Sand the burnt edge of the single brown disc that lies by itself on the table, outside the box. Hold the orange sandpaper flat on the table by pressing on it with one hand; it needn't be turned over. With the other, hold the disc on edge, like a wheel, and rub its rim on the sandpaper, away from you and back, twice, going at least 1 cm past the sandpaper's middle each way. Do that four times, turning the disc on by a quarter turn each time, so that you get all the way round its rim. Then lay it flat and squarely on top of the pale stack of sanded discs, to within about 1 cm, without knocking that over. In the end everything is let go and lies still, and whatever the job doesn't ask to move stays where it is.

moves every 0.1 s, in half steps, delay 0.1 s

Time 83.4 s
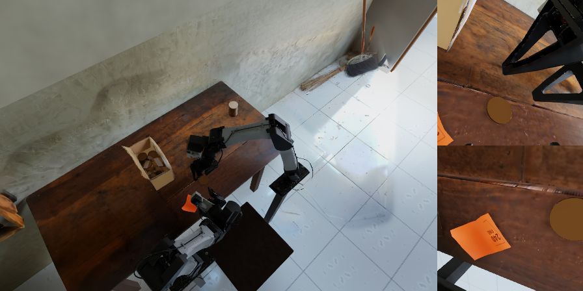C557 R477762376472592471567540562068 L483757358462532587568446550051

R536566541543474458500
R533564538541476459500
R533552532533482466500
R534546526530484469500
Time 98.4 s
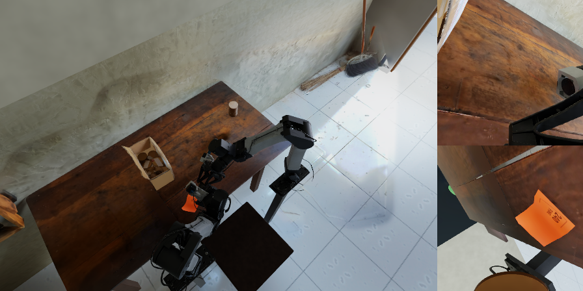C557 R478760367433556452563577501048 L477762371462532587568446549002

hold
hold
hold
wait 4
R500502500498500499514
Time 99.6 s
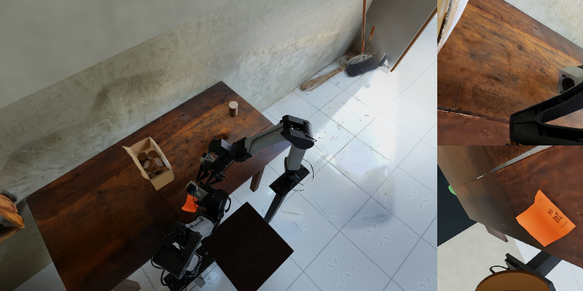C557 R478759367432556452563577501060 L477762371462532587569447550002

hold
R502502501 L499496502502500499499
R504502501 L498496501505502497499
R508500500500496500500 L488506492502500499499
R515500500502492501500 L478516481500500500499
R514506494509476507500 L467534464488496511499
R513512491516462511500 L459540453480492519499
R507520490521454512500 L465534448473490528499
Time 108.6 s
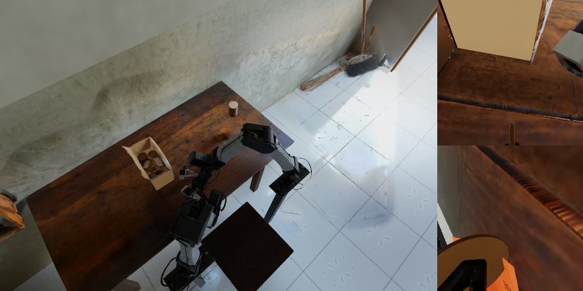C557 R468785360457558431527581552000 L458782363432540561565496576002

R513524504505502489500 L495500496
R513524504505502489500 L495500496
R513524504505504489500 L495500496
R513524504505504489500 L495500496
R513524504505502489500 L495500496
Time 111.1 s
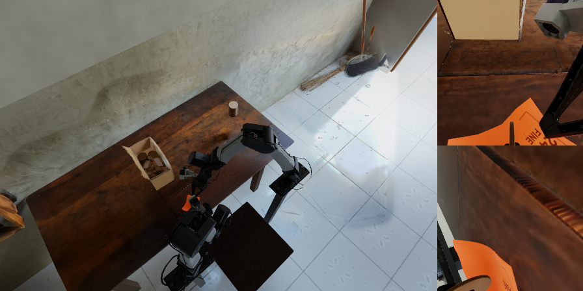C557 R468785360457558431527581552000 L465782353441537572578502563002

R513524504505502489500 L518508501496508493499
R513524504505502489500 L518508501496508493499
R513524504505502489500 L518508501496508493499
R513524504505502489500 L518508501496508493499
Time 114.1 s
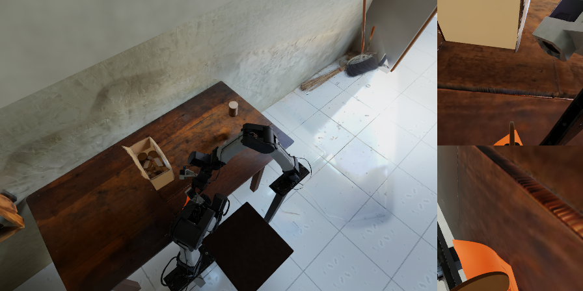C557 R468785360457558431527581552000 L463782362437541566571495571002

R513524504505502489500 L468504497498486508499
R513524504505502489500 L473504492497488510499
R513524504505502489500 L479504486495492511499
R513524504505502489500 L483506481495494511499
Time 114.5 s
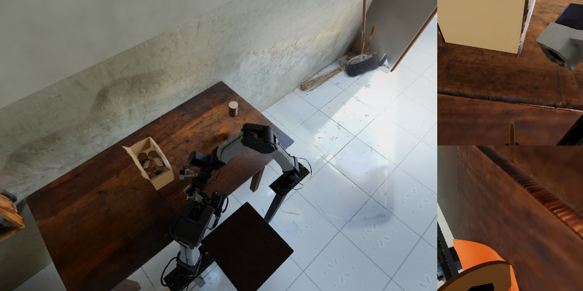C557 R468785360457558431527581552000 L461782364436541565569494572002

R513524504505502489500 L494506471492500512499
R513524504505502489500 L501508461492506512499
R513524504505502489500 L510508451490512512499
R513524504505502489500 L516508444490518514499
R512524503505502489500 L516508444488520513499
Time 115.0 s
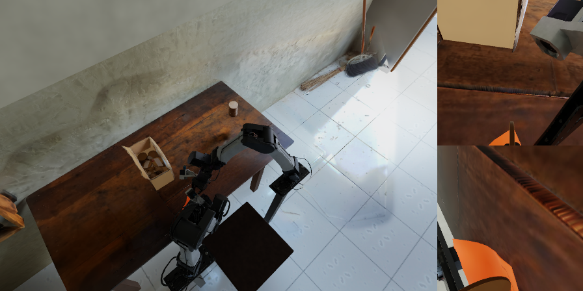C557 R468785360457558431527581552000 L465782361439540569573494568002

R513524504505502489500 L515508446490520514499
R513524504505502489500 L505510454490514514499
R513524504505502489500 L498508462492510514499
R513524504505502489500 L484504475492500512499
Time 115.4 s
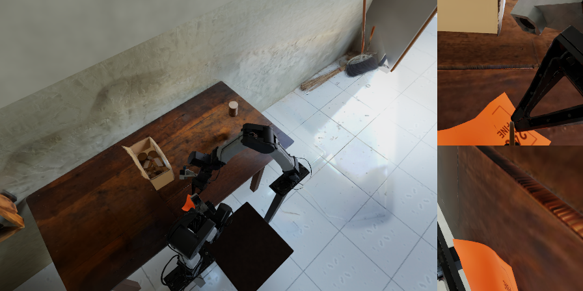C557 R468785360457558431527581552000 L470782355448541575581495559002

R513524504505502489500 L475500485495494511499
R512524503505502489500 L461500497495484511499
R513524504505502489500 L450500509495476511499
R513524504505502489500 L440500521497470512499
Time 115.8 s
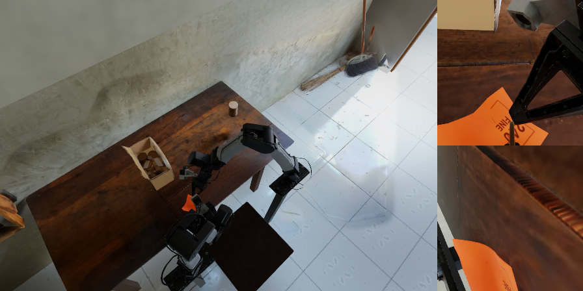C557 R468785360457558431527581552000 L470782355449541575581494558002

R513524504505502489500 L435502523497468512499
R513524504505502489500 L436502519497468512499
R513524504505502489500 L437502517497470512499
R512524503505502489500 L447502510497476512499
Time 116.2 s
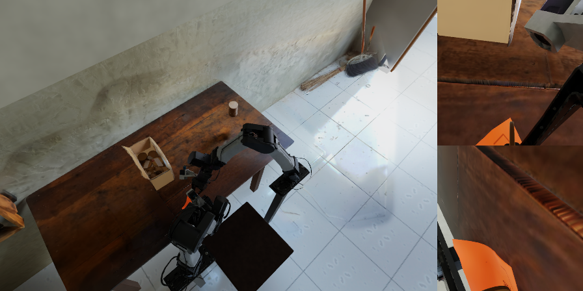C557 R468785360457558431527581552000 L465782361440541569573493568002

R513524504505502489500 L453502503496480513499
R513524504505502489500 L462504495494484513499
R513524504505502489500 L467504491494486513499
R513524504505502489500 L475504485492490512499
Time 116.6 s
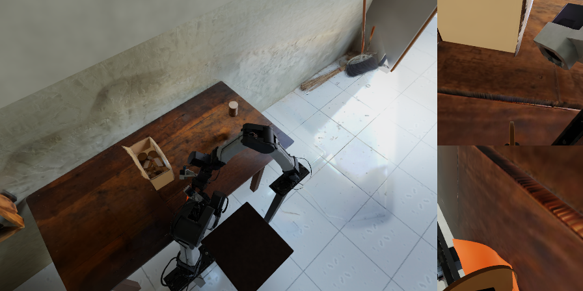C557 R468785360457558431527581552000 L462782364437541565569492572002

R513524504505502489500 L479504478492494514499
R513524504505502489500 L490506468492500514499
R513524504505502489500 L499506460490506514499
R512524503505502489500 L506508448489512516499
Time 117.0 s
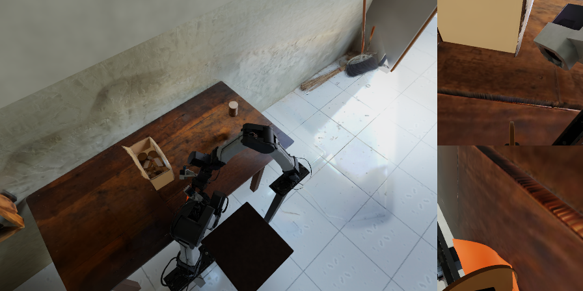C557 R468785360457558431527581552000 L462782364437541566570492571002

R513524504505502489500 L514508444487516515499
R513524504505502489500 L514508444489518516499
R512524503505502489500 L511508445489518516499
R513524504505502489500 L501508452489512516499
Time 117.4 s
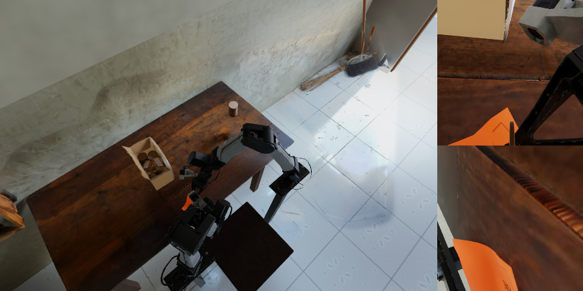C557 R468785360457558431527581552000 L468782358444541573577493563002

R513524504505502489500 L494508463492508514499
R513524504505502489500 L485500473495500511499
R513524504505502489500 L479490478500498508499
R513524504505502489500 L477476479505496504499
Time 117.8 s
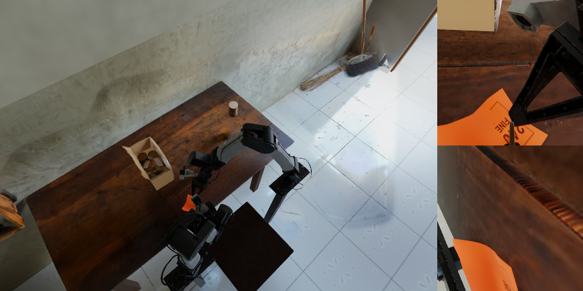C557 R468785360457558431527581552000 L471782355450541576582494557002

R513524504505502489500 L474462480514492502499
R513524504505502489500 L465458478519484499499
R513524504505502489500 L455454475523476500499
R513524504505502489500 L443458467523466500499
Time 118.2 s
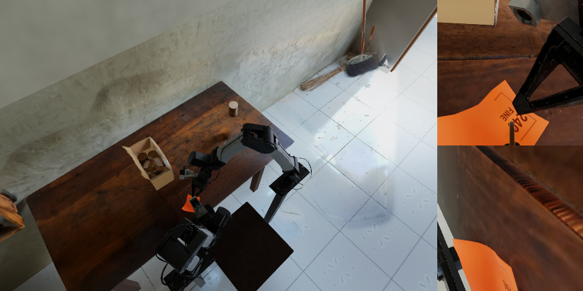C557 R468785360457558431527581552000 L471781352455544577583489555002

R513524504505502489500 L433464458523458500499
R513524504505502489500 L426468452520452504499
R513524504505502489500 L424466452521452506499
R513524504505502489500 L429458457525452507499
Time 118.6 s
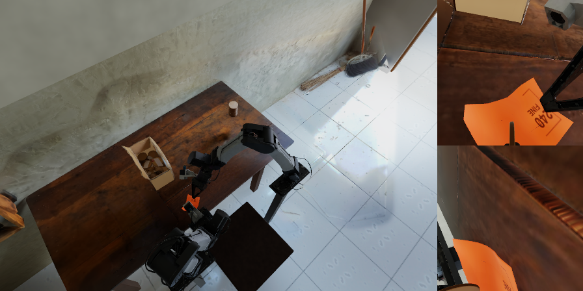C557 R468785360457558431527581552000 L466781346450548572575482564002

R513524504505502489500 L435448467529454506499
R513524504505502489500 L444448478529460508499
R513524504505502489500 L449450483525464513499
R513524504505502489500 L460462495514474525499
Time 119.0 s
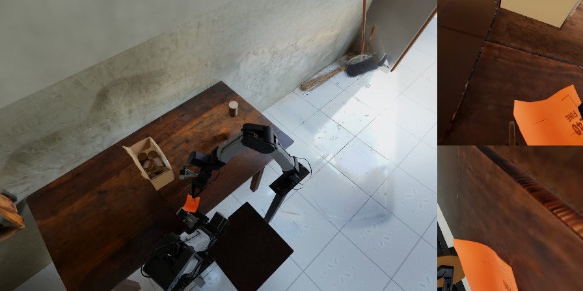C557 R468785360457558431527581552000 L461782340442550565563477574002

R513524504505502489500 L467470505505482535499
R513524504505502489500 L472476511502488538499
R512524503505502489500 L473474513504492537499
R513524504505502489500 L477478508504494528499
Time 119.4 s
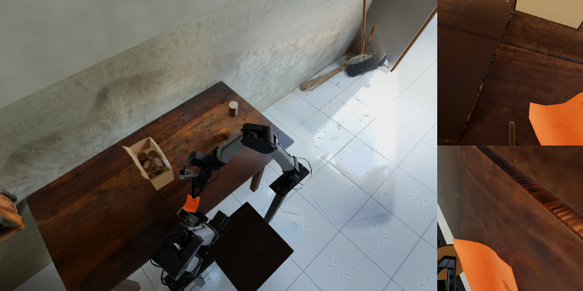C557 R468785360457558431527581552000 L459783340435548559560486578002

R513524504505502489500 L480484505502494523499
R513524504505502489500 L481490503498494522499
R513524504505502489500 L481494503495496524499
R513524504505502489500 L481498501494496521499
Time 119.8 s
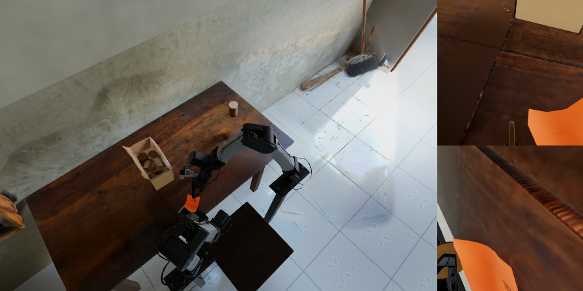C557 R468785360457558431527581552000 L459783341431544557561492579002

R513524504505502489500 L482500497493496517499
R513524504505502489500 L485502496494496515499
R513524504505502489500 L485504496495496511499
R513524504505502489500 L485504494495496509499
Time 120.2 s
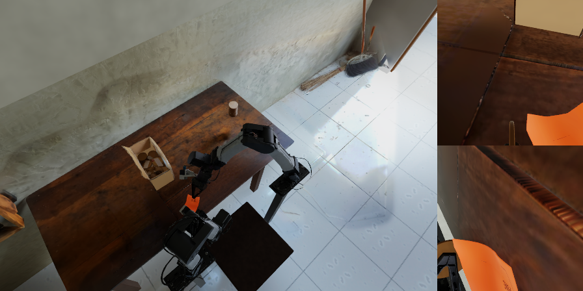C557 R468785360457558431527581552000 L458783341428541557561497579002

R513524504505502489500 L486504492496496505499
R513524504505502489500 L486504492496498505499
R513524504505502489500 L486504492496498505499
R513524504505502489500 L486504492496496505499
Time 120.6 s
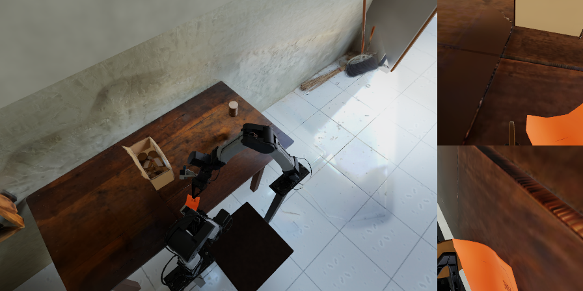C557 R468785360457558431527581552000 L458783341428540557561497579002

R513524504505502489500 L488504492495496505499
R513524504505502489500 L488504492495498505499
R512524503505502489500 L488504492495498505499
R513524504505502489500 L488504492495498503499
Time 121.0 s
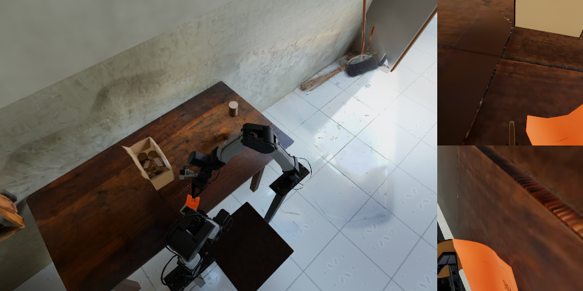C557 R468785360457558431527581552000 L458783341428540556561497580002

R513524504505502489500 L488504492495498503499
R512524503505502489500 L488504492495498503499
R513524504505502489500 L488504492495498503499
R513524504505502489500 L488504492495498503499
R513524504505502489500 L493504494495498505514
R513524504505502489500 L497504495493498504511
R513524504505502489500 L499506496491498504508
R513524504505502489500 L498486506498500506500
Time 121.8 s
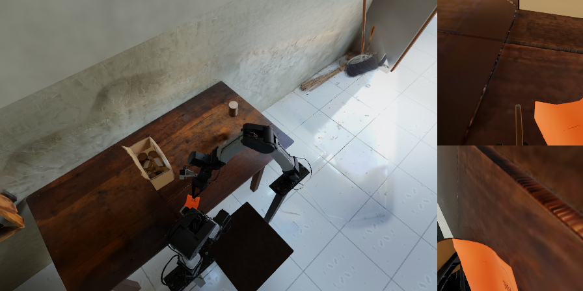C557 R468785360457558431527581552000 L458786340429546553560501580013

R513524504505502489500 L498486508496502501500
R513524504505502489500 L498488506489502495500
R513524504505502489500 L501492502483504487500
R513524504505502489500 L502494501478506481500
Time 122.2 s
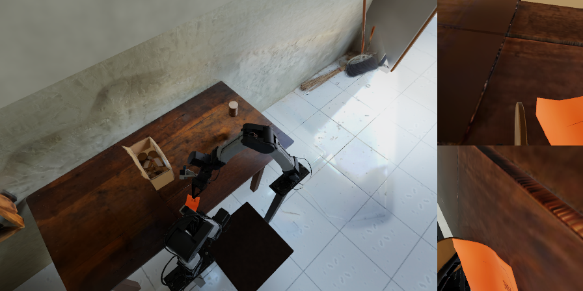C557 R468785360457558431527581552000 L458787339431551551560502580013

R513524504505502489500 L504494499474506476500
R513524504505502489500 L505496497470506473500
R513524504505502489500 L505496497470506473500
R513524504505502489500 L504494499470508473500
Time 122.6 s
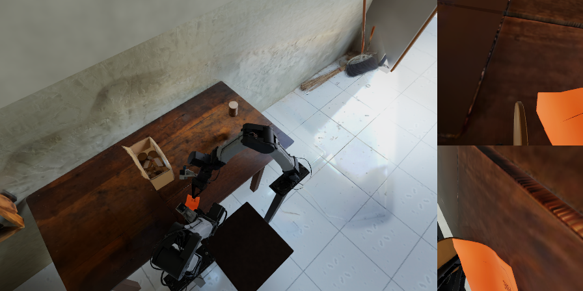C557 R468785360457558431527581552000 L460787339441568544560501580013

R513524504505502489500 L502494499471508471500
R513524504505502489500 L503492497473508472500
R512524503505502489500 L503490497473508472500
R513524504505502489500 L503490497474508474500
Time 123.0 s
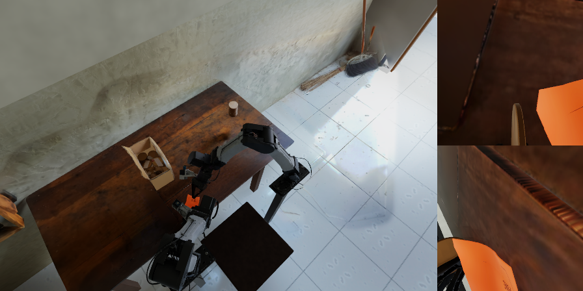C557 R468785360457558431527581552000 L461787338457584533560499580013

R513524504505502489500 L501488498474508474500
R513524504505502489500 L498486499476508475500
R513524504505502489500 L494486500475508476500
R513524504505502489500 L489484503477506479500
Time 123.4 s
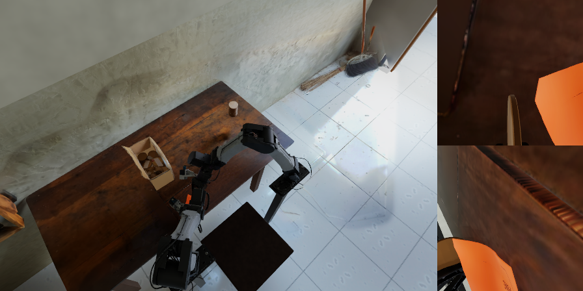C557 R468785360457558431527581552000 L464787337477595520560497580013

R512524503505502489500 L486480506479506479500
R513524504505502489500 L483478508481506480500
R513524504505502489500 L481480507480508482500
R513524504505502489500 L480482505480508482500
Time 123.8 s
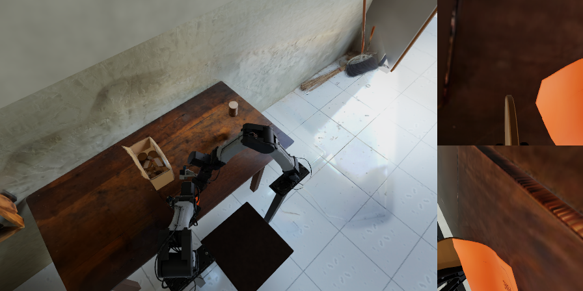C557 R468785360457558431527581552000 L465786336497600507559496581013

R513524504505502489500 L479484502478508481500
R513524504505502489500 L477484500478508481500
R513524504505502491500 L477484500478508483500
R512524503505502491500 L478484498476508483500
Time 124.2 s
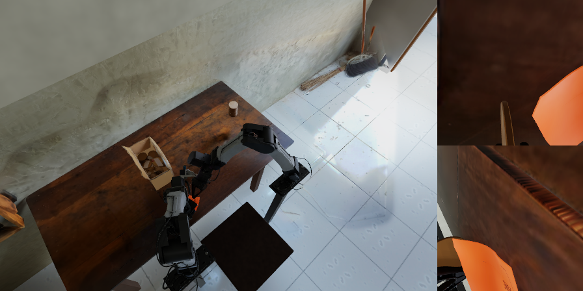C557 R468785360457558431527581552000 L466785337516599495558495582013

R513524504505502489500 L476486497476508483500
R513524504505502489500 L474488495478508483500
R513524504505502489500 L471492494480508488500
R512524503505502491500 L471492494483510493500
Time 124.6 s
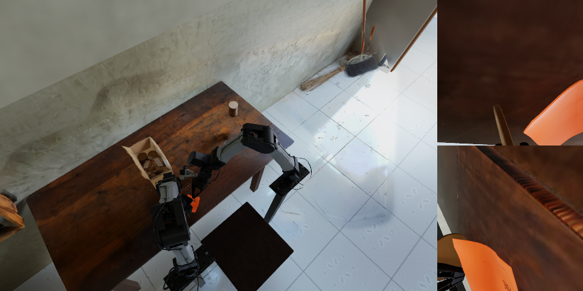C557 R468785360457558431527581552000 L466784338532593485556494583013

R513524504505502489500 L468496497487510501500
R513524504505502489500 L467498499492508508500
R513524504505502489500 L468498495494508513500
R513524504505502489500 L469498493496508515500
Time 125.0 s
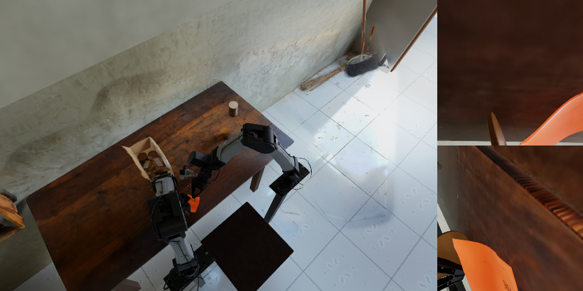C557 R468785360457558431527581552000 L465783339539590480555494583013

R513524504505502489500 L469498493496508515500
R513524504505502489500 L467498493496508515500
R513524504505502489500 L467498493496508515500
R513524504505502489500 L466498495496508515500
R513524504505502489500 L469500493496508515500
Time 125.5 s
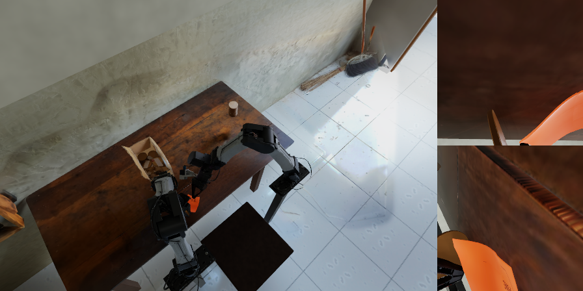C557 R468785360457558431527581552000 L465783339540590480555494583013

R513524504505502489500 L474502490496508515500
R513524504505502489500 L480504490495506511500
R513524504505502489500 L486504492497504510500
R513524504505502489500 L491502495498502506500
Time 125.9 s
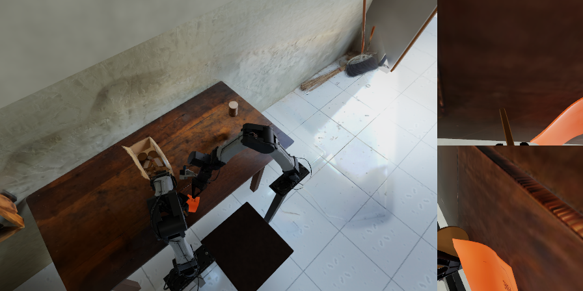C557 R468785360457558431527581552000 L462783339535591478558497581013

R513524504505502489500 L496502499
R513524504505502489500
R512524503505502491500
R513524504505502489500
